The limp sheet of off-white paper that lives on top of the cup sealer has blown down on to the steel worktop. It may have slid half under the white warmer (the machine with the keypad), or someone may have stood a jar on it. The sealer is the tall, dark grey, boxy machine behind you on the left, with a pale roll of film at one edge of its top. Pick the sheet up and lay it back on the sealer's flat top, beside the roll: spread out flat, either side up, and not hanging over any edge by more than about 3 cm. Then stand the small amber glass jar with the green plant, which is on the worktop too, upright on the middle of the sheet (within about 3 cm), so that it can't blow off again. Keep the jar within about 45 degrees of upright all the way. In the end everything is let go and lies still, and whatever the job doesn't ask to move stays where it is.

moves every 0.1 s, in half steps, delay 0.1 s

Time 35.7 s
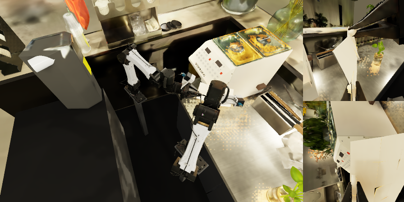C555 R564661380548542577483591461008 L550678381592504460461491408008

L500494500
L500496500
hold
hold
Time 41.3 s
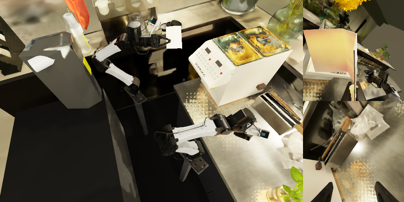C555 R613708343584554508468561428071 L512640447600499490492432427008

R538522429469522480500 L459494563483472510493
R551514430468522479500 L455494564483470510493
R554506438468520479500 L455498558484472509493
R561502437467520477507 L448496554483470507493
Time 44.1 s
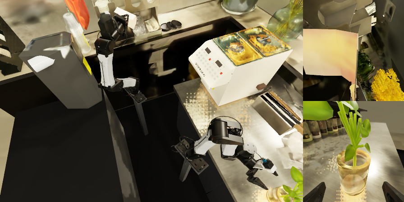C555 R628737283564509424423502436092 L456621479536492593525405482008

R495490496 L452492529496452481493
R495494496 L452492526496452481493
R495498496 L451492525498454480493
R496500498 L451490520501454480493
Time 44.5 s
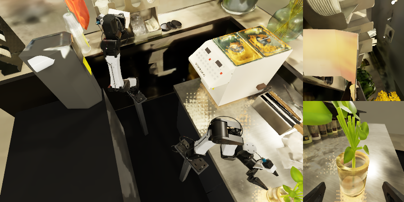C555 R627736283564507423423503436092 L448619480507490599520403488008

L451490517501456480493
L449488511503456480493
L450488509506458481493
L450490506506456481493
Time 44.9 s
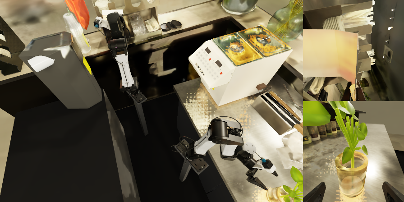C555 R627736282564507423423503437092 L440616479481486597514402489008

L447488501507454483493
L447482498507454485493
L447476498506458488493
L446470496507456493493
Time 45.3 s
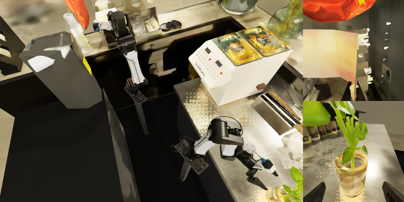C555 R627736282563507423423503437092 L434612476455482587511402486008

L443470496504454495493
L441470490502450496493
L444468486503452498493
L445478485502454496493
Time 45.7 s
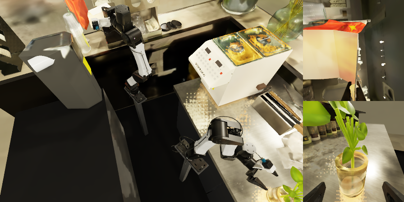C555 R627736282563507423423503437092 L427603472433476570517403483008

L446484482501456494493
L447484476501454494493
L447484474501454494493
L436490472500454493493
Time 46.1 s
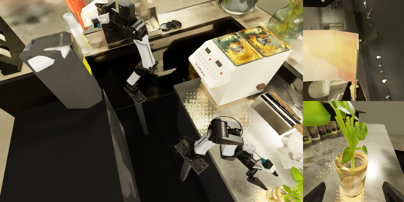C555 R627736282563507423423503437092 L421596466417471548525404484008

L428494475499456491493
L410500473498456490493
L395502469496454488493
L405506476499466488493
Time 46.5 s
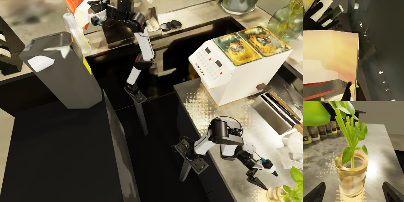C555 R627736282563507423423503437092 L412593462408471527527404490008

L416500471500468493493
L431500468499472496493
L444496466499474498493
L449498470499476498493
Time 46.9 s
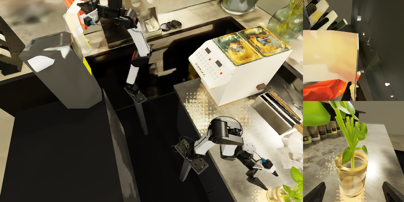C555 R627736282563507423423503437092 L402593457404473512526404494008

L455500481499484498493
L459502487499490498493
L463504482498486497493
L465506481497486495493
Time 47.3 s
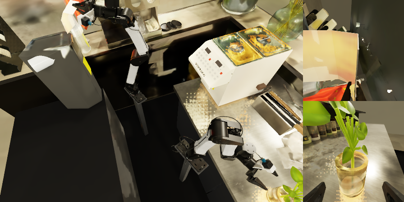C555 R627736282563507423423503437092 L399591455404472507528404495008

L464508484498488494493
L463508482498488494493
L466508480497488495493
L474508484498490497493
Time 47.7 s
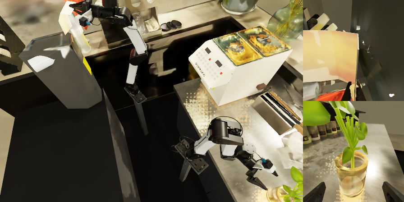C555 R627736282563507423423503437092 L395591453404473502527404496008

L480508492498494497493
L483508497
L488508496
L488508496
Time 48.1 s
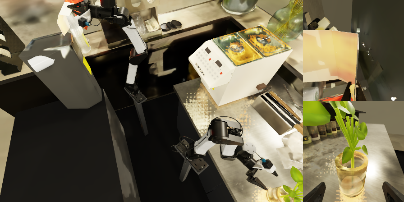C555 R627736282563507423423503437092 L394591452404473501527404497008

L488508496
L488508496
L492506499
L493504500
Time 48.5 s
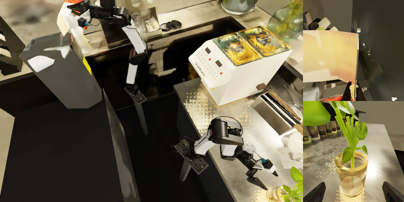C555 R627736282563507423423503437092 L393592452404474501526404497008

L494504499
L494504499
L494504499
L497502500
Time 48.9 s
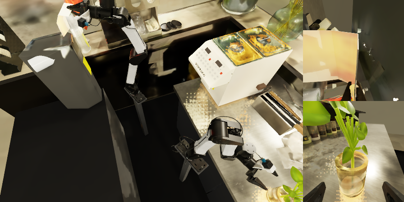C555 R627736282563507423423503437092 L393592452403474500526403498008

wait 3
L483496497500498500493
L467494494501496502493
L440490491500490503493
L424486490501486504493
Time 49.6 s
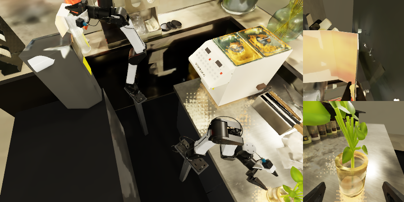C555 R627736282563507423423503437092 L388592452403475499525403498008

L419484489499484506493
L417484490500482507493
L423484491499480508493
L428482495500480510493
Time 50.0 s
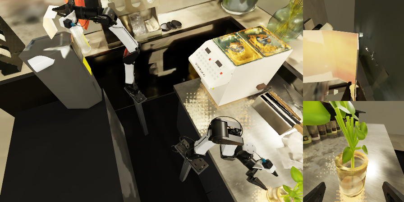C555 R627736282563507423423503437092 L370594452403477493523403501008

L455480492500484510493
L458482493501482512493
L454482498501482512493
L439486504501482512493
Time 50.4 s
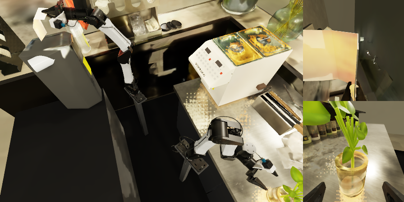C555 R627736282563507423423503437092 L360594452404475485525403503008

L448494502500486507493
L443498496500488507493
L449492490501490512493
L443490489500492514493
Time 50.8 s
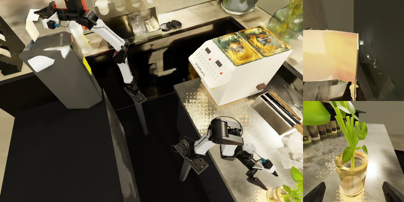C555 R627736282563507423423503437092 L348595454406473480526404505008

L428508485500494510493
L421522478500496507493
L439520479
L474524491502504499493
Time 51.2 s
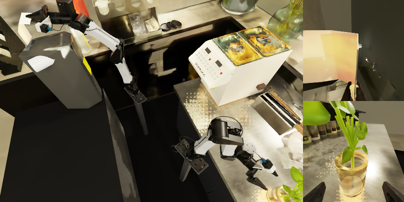C555 R627736282563507423423503437092 L335600450407472476527404507008

L504528502504506492493
L542532512508506484493
L579526515512504479493
L605526517515502472493
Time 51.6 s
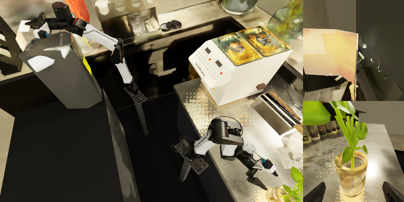C555 R627736282563507423423503437092 L334608451405481477519402505008

L609534516515500465493
L578534504511498470493
L568554499510496466493
L564574501510496459493
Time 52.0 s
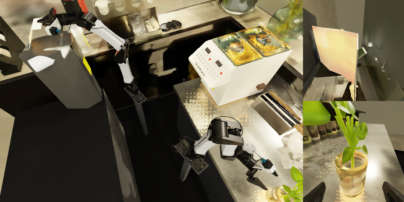C555 R627736282563507423423503437092 L347609455403492479508400500008

L556560500509496467493
L558554498509498471493
L550556491509496474493
L547554494507496475493
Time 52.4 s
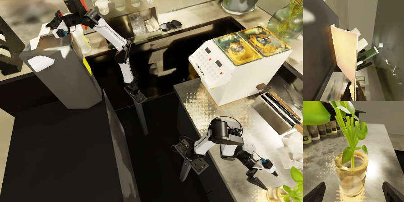C555 R627736282563507423423503437092 L353618456403508478493400497008

L540550494506496481493
L533544494506496484493
L527538490504496488493
L524532493503496490493
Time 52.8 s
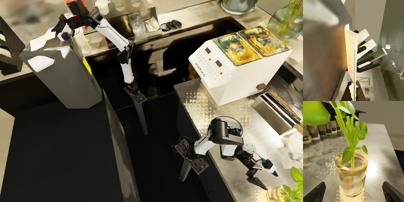C555 R627736282563507423423503437092 L356624456404515478485401496008

L523528494504498492493
L521526495503498490493
L517532496502498489493
L515530497502498489493
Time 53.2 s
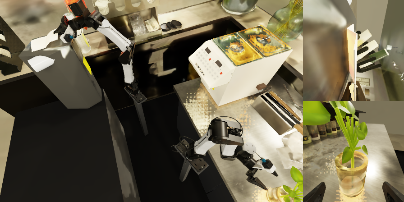C555 R627736282563507423423503437092 L357626456404517478484401494008

L517526496501498492493
L517514493502496496493
L517508493
L516508491
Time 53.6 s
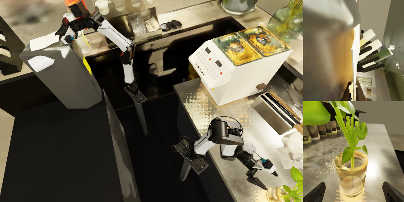C555 R627736282563507423423503437092 L358628457404519478482402494008

L514508492
L514508492
L513508494
L509508496
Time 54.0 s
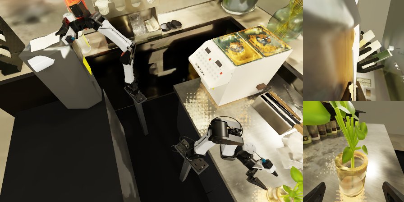C555 R627736282563507423423503437092 L358628456404519477482402493008

L508508497
L503506500
L500506500
L498506501
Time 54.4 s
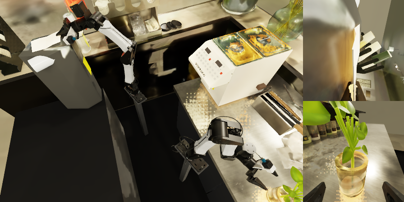C555 R627736282563507423423503437092 L359628456405519476482402493008

L498506501
L498506501
L498506501
L498506501
L498506501
L498506501
L500506503
R505502497 L500504503499502496514
R510506493 L498502501499502496511
R522514482 L508500504499502496510
R534516471 L512504511
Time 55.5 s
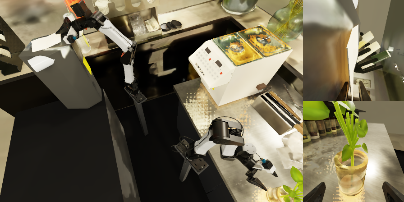C555 R627739282563509423422501437092 L361627455405519477482402493018

R542512463 L542500517
R546504461497498492500 L565496520
R535492473497498492500 L556494510
R536492472497496492500 L562490483496498501514
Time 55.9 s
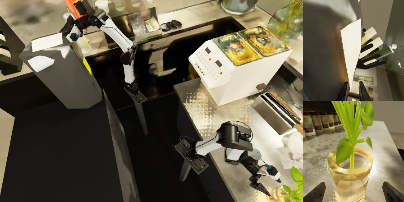C555 R633743275562510422421501438092 L367628461404522482478403496019

R540496467497496492500 L565484464492500503514
R545504456498498494500 L573484454481512504518
R544506454498498494500 L574486448468522503511
R536500467498496494500 L569484459459528504515
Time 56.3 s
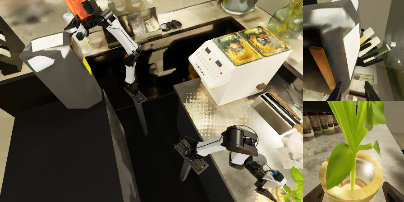C555 R639745269562509422421502438092 L378625453404519482480402500042

R527500476 L560482485453534506510
R517496490 L554466511453540516515
R512494496 L553456519452540522510
R509494499498498497460 L552448532450540526519
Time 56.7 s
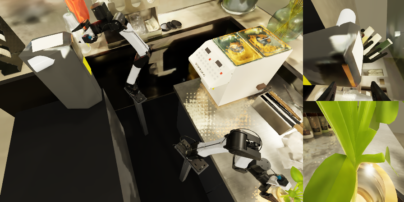C555 R641746266563508423422503437092 L391628447403519489479405523061

R506494498499500498460 L555438540449538531514
R506494498499500498460 L556438544450538530520
R506494498499500498460 L553440536453530531513
R506494498499500498460 L543442526461522528507
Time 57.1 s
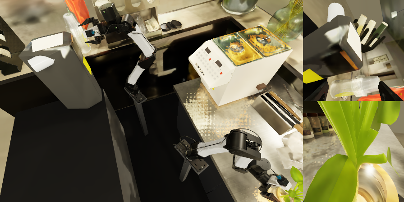C555 R641746266563508423422503437084 L399626452401514503489412547087

R506496498 L541446520467518526507
R503494498 L542448517472514527507
R502496499 L539452514477512526500
R500496500 L536452513478512525500
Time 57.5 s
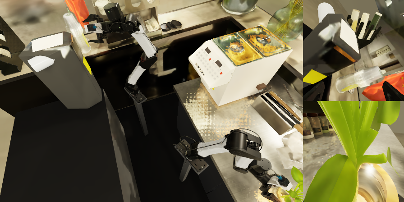C555 R642746266563508423422503437084 L404624453401512506494419558094

R502496499 L533452519480514524500
R500496500 L524452513486510522500
R500496500 L525452507487506524500
R500496500 L526452506487508524500
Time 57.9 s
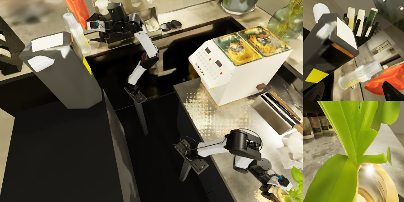C555 R642746266563508423422503437084 L406624455401512512499423564094

R500496500 L523454505487508524500
R500496500 L524452503490504524500
R500496500 L518452495496498525500
R500496500 L516452491497496524500
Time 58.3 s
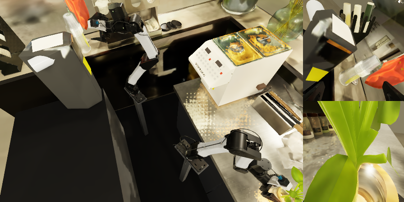C555 R642746266563508423422503437084 L408624456402512515501426568094

R500496500 L515450497497500524500
R500496500 L512452496499498523500
R500496500 L511452495499498523500
R500496500 L508458497501498522500
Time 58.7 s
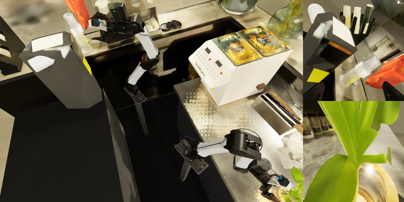C555 R642746266563508423422503437084 L409623456402509515503427569094

R500496500 L504464499502500516500
R500496500 L500474500501500512500
R500496500 L494486502
R500496500 L492496503
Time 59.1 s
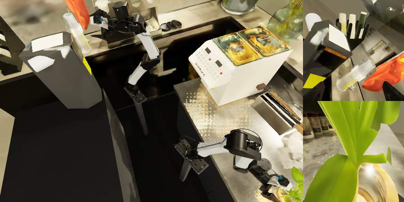C555 R642746266563508423422503437084 L410618455401501515509428568094

L492502503
L492506503
L492508503
L492508503
